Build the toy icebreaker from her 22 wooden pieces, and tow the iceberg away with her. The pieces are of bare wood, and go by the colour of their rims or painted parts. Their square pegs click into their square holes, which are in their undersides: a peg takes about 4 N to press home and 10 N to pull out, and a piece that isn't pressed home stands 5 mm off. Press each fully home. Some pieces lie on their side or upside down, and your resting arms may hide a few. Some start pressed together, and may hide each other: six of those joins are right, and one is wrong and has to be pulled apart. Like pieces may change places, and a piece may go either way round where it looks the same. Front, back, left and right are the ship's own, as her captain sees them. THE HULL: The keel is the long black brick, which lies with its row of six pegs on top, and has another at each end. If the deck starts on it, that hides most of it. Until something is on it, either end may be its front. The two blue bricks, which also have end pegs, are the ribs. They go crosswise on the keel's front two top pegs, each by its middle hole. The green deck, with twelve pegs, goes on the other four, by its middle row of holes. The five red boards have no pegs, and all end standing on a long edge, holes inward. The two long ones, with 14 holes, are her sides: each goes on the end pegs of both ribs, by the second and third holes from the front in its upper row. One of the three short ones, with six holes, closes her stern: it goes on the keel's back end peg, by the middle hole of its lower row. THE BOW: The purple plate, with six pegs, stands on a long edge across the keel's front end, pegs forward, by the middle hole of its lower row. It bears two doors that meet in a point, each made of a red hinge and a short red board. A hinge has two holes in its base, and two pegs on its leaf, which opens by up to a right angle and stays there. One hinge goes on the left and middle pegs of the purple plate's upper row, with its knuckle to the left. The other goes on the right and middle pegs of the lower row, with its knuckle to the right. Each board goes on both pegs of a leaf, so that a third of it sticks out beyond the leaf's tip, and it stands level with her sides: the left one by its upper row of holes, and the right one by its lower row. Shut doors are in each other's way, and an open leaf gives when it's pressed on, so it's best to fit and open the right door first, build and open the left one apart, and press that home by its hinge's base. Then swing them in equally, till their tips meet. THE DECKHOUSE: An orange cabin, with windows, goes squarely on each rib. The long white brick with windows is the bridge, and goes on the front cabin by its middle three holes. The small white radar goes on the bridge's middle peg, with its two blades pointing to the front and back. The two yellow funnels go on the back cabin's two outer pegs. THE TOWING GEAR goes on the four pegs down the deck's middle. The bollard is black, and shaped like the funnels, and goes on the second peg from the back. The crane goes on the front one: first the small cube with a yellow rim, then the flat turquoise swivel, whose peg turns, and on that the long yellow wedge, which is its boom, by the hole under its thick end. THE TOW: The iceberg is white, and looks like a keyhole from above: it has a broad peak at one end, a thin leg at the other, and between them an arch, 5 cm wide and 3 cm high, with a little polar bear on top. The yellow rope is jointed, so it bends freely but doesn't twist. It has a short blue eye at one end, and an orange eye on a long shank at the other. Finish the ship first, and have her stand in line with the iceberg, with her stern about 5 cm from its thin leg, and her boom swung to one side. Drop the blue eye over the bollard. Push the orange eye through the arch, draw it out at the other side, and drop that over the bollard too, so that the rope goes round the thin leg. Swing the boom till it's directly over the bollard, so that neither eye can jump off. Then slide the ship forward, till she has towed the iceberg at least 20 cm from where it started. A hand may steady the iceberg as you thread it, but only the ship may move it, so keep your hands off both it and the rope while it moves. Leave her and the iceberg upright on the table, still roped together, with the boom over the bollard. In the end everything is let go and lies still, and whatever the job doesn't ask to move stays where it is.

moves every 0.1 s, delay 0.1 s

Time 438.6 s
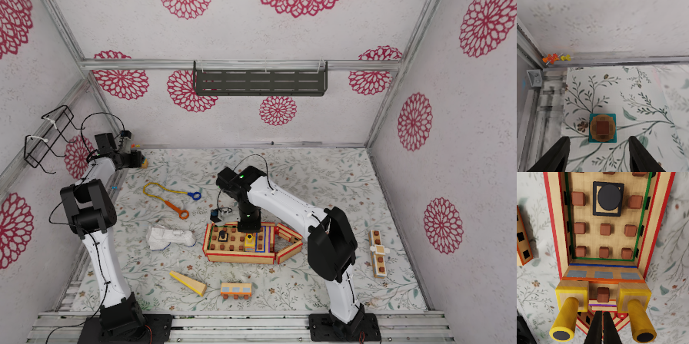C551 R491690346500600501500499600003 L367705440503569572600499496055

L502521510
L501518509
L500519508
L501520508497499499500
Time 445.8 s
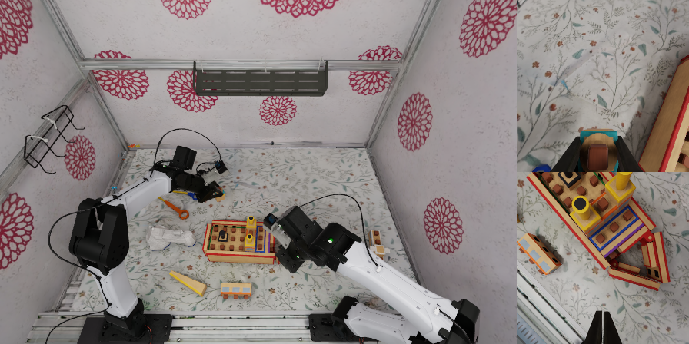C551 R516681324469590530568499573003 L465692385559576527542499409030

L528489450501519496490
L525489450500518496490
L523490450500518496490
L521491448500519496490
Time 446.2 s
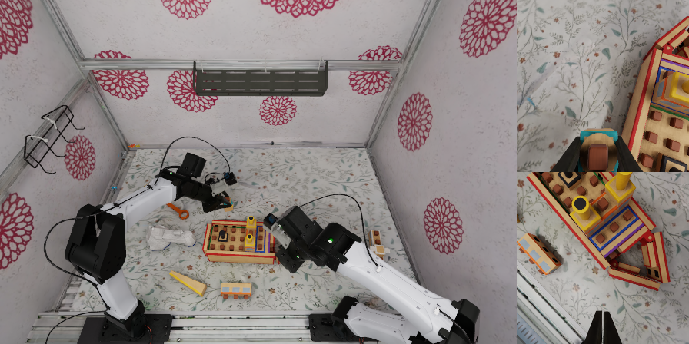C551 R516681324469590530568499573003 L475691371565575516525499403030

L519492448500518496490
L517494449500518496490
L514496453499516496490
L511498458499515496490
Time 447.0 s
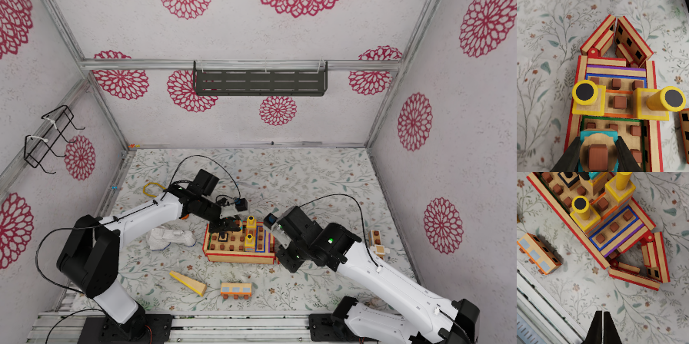C551 R516681324469590530568499573003 L483693351567574499501498400030

L503502487500505496490
L504501489501504496490
L505503490501504496490
L505504489500504496490
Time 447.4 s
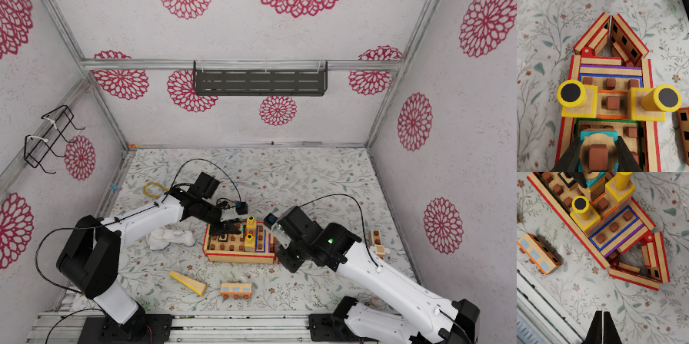C551 R516681324469590530568499573003 L484695349568574498499498400030

L505504490500503496490
L504503491500503496490
L503502492499503497490
L502499493499503497490
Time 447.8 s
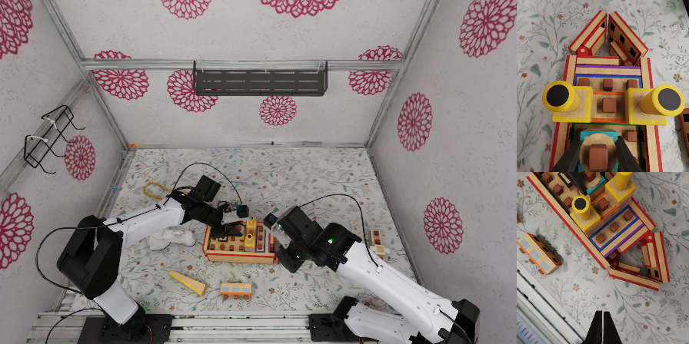C551 R516681324469590530568499573003 L484697349568573498498500400030

L502499492498502497490
L502499492498502497490
L502499492498502497490
L501499493499502498490
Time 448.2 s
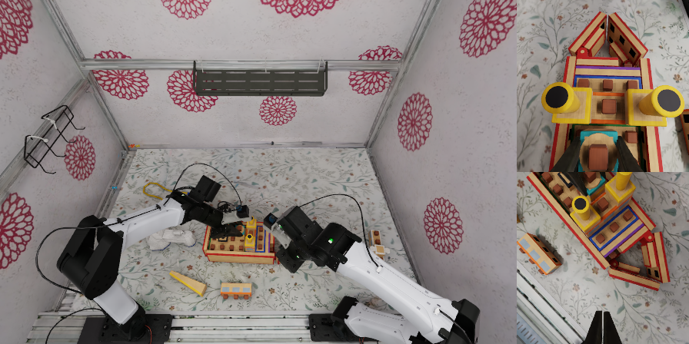C551 R516681324469590530568499573003 L485697348569572497497499400031

L501498494
L501497497
L500497498
L500497500
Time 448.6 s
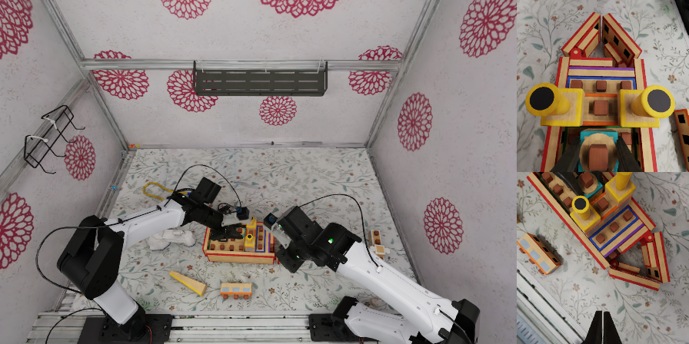C551 R516681324469590530568499573003 L485697347570572495496498400031

L500497500
L500497501
L500497501
hold
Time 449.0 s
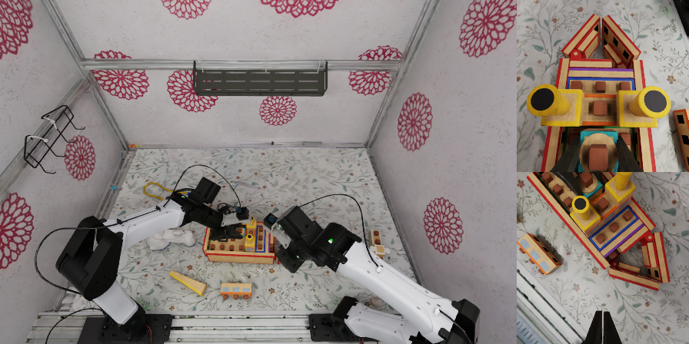C551 R516681324469590530568499573003 L485697347570571496496498400031

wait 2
L501501501
L503502501500500499490
L503502500
L502502500
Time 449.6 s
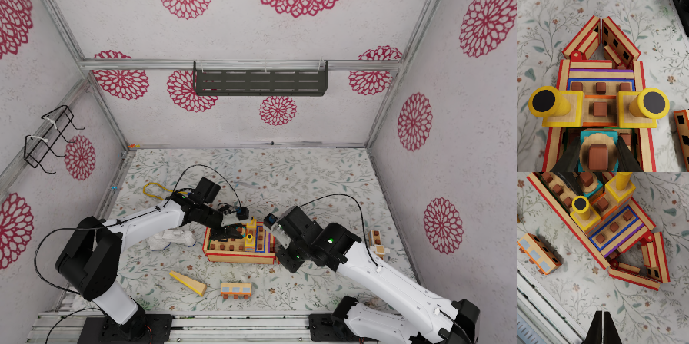C551 R516681324469590530568499573003 L485696347570571496496499400031

L501503500
L500504499
L500504499
L500504499
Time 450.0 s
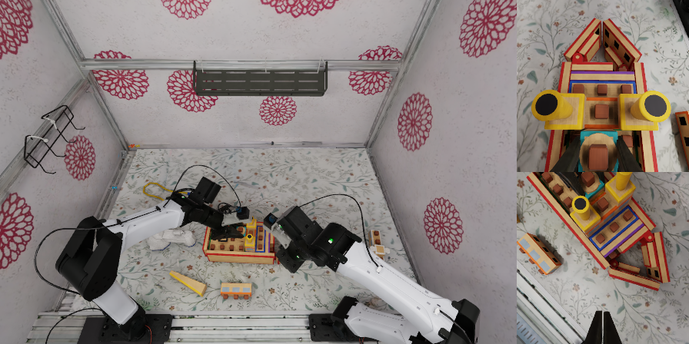C551 R516681324469590530568499573003 L486696347571571497496500400031

L500504499
L500504500
L500506500
L500506500
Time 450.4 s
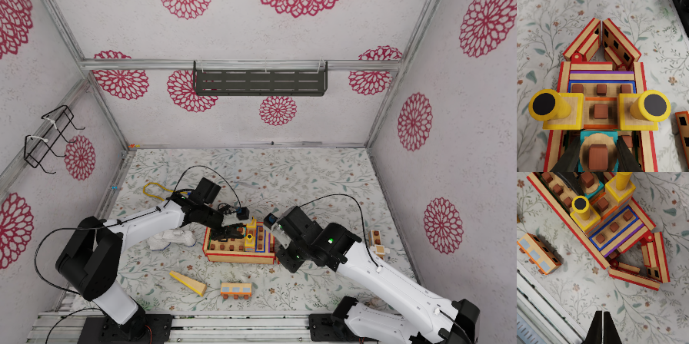C551 R516681324469590530568499573003 L486697347571570497495500400031

L500506500
L500506500
L500505500
L500505500
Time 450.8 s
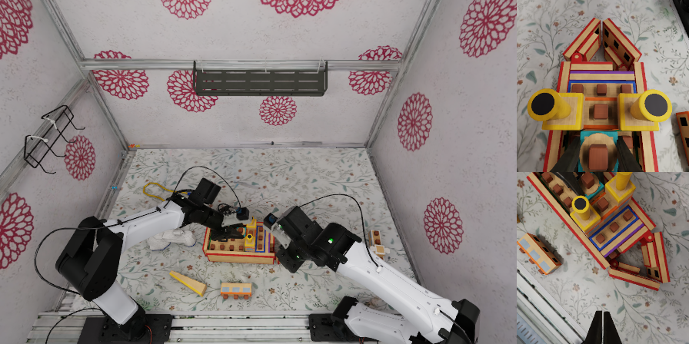C551 R516681324469590530568499573003 L486697347571570497496500400031

L499505500
L499503500
L500501500
hold
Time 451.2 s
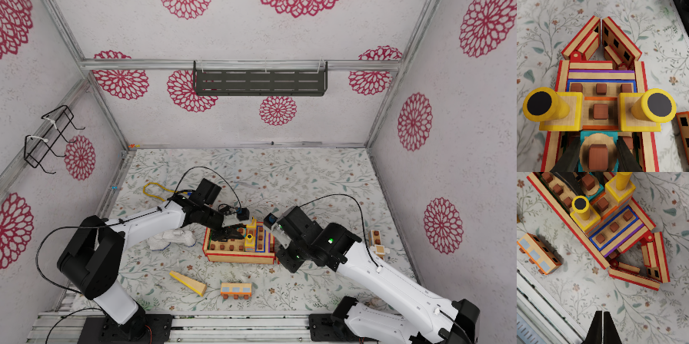C551 R516681324469590530568499573003 L486698347571570496496499400031

hold
hold
L499501500
L498502499
L498502499
L498502499
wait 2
L499504500
L499507500499500501490
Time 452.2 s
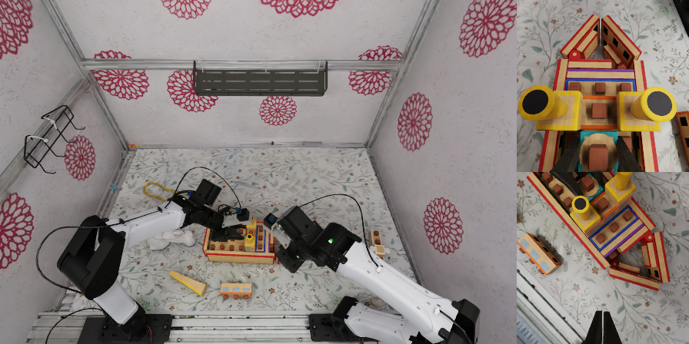C551 R516681324469590530568499573003 L486698347571570496496499400031

L493518498496499505490
L487527496493497509490
L481536492491496513490
L476545487489496517490
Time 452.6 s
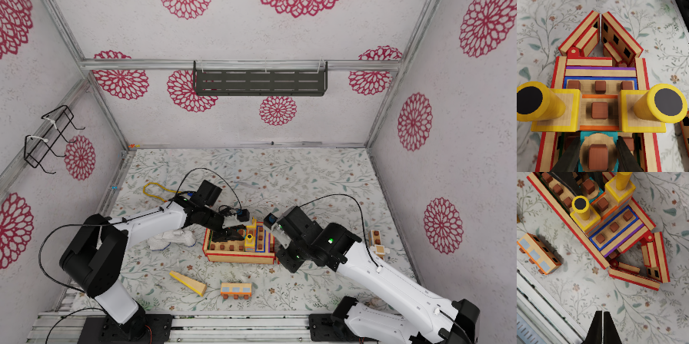C551 R516681324469590530568499573003 L486700347571570495496497400031

L477542487490496517490
L477541487490496516490
L477541487490496516490
L483531491492497512490
L489521494495498508490
L494510497498499504490
L500499500501500499490
hold
L499501500
L499501500
hold
L499502500
L499501499
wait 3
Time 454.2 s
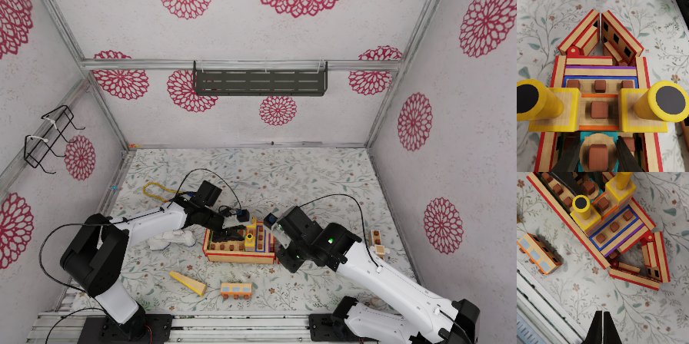C551 R516681324469590530568499573003 L486700347571570495495498400031

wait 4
L499501500499500501522
L499501500499500501522
L499501500499500501520
hold
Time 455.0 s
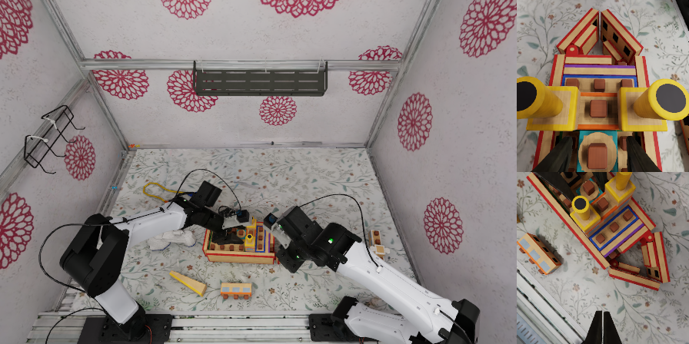C551 R516681324469590530568499573003 L485701346571570495495497400051

hold
L501499502
L494490503
L487482504
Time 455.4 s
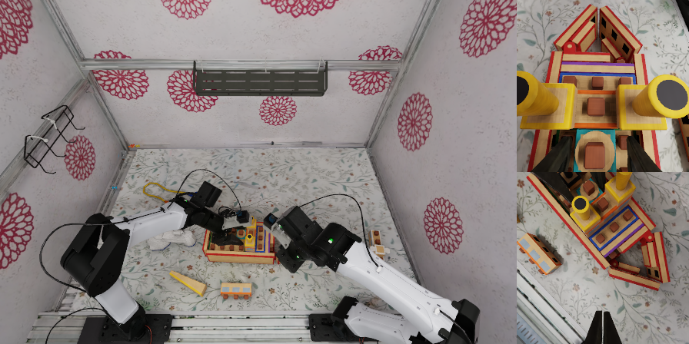C551 R516681324469590530568499573003 L485702346570571494496496400051

L481475505
L479466506504501497500
L481463491504502497500
L482464475503503499500
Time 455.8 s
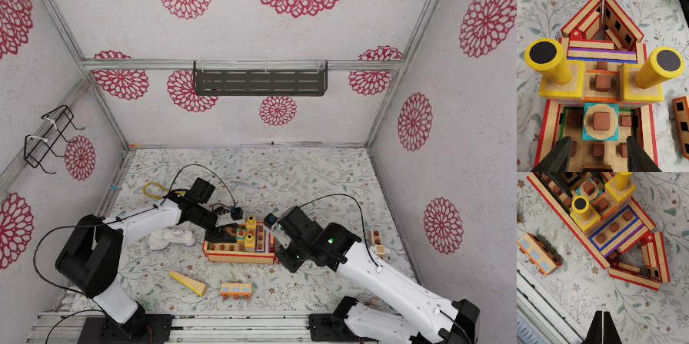C551 R516681324469590530568499573003 L478698347568573495498495400051

L485470465501504500500
L486483456498504504500
L487496452495503509500
L489502452494502511500
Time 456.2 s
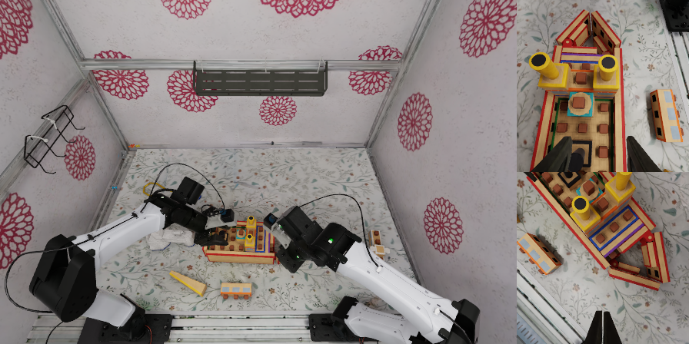C551 R516681324469590530568499573003 L474690337567574494495496400051

L491508453495501515516
L493513456497499517516
L495515462498498517508
L491516464500496518500
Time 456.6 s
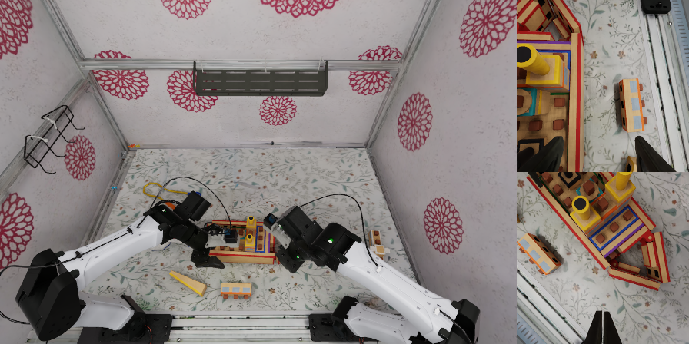C551 R516681324469590530568499573003 L474693323556582488492491401067

L488516466502495518500
L488513471503495516500
L490515473506494516500
L493518478508493516500
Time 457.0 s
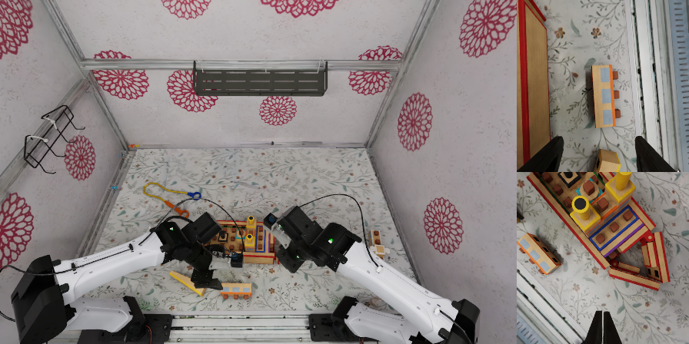C551 R516681324469590530568499573003 L472699310540591488492490401067

L494516484508493514500
L502513497507493509500
L508511507505493505500
L512512509504495503500
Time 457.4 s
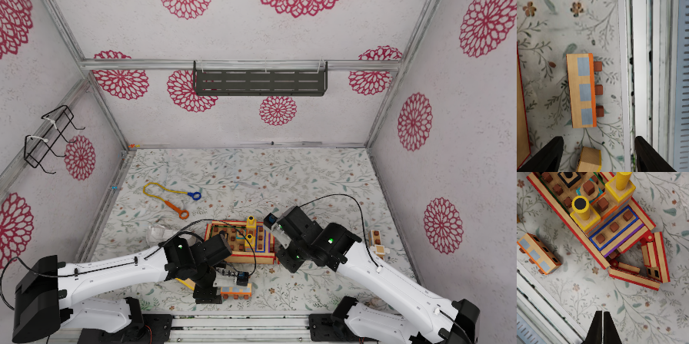C551 R516681324469590530568499573003 L472704304527596493496494400067

L515508508504497500500
L517503507505498498500
L516500508505498497500
L516499507505498497500
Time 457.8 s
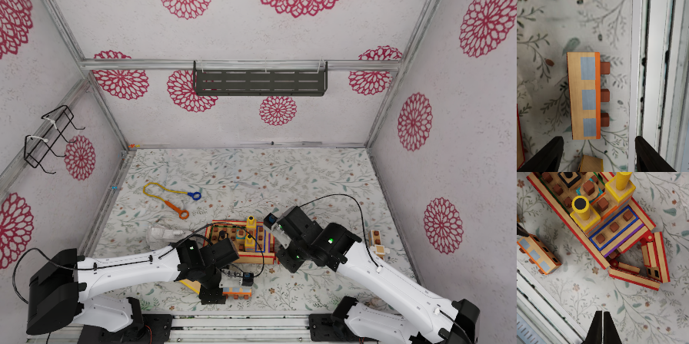C551 R516681324469590530568499573003 L474709305523597494498494400067

L516498507504499497500
L517498507504499497500
L516497507504499497500
L513495507504499496500
